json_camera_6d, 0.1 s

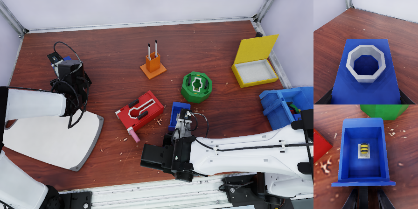R 76 106 612, 10 -23 97, 98 17 -6, 29. L -330 -103 685, -48 -42 77, 83 -50 25, 72. Camera 617, 0 -44 -90
{"right": {"position": [0.076, 0.106, 0.612], "rotation": [0.145, -0.959, -0.242, 0.984, 0.165, -0.064], "gripper": 0.029}, "left": {"position": [-0.330, -0.103, 0.685], "rotation": [-0.279, -0.759, -0.588, 0.832, -0.497, 0.246], "gripper": 0.072}}

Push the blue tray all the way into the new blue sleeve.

{"right": {"position": [0.073, 0.105, 0.612], "rotation": [0.131, -0.963, -0.237, 0.986, 0.152, -0.073], "gripper": 0.030}, "left": {"position": [-0.331, -0.103, 0.685], "rotation": [-0.279, -0.758, -0.590, 0.832, -0.498, 0.245], "gripper": 0.062}}
